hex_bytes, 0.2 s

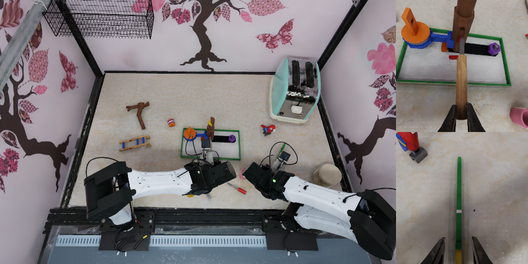R 305 872 307, 36 72 60, 85 0 -52, 34. L 49 822 331, 14 69 71, 98 -17 -4, 13. Camera 918, 0 87 49, 100 0 0

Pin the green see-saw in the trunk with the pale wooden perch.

80580688E7EE80D807A37800800800800800800FFF
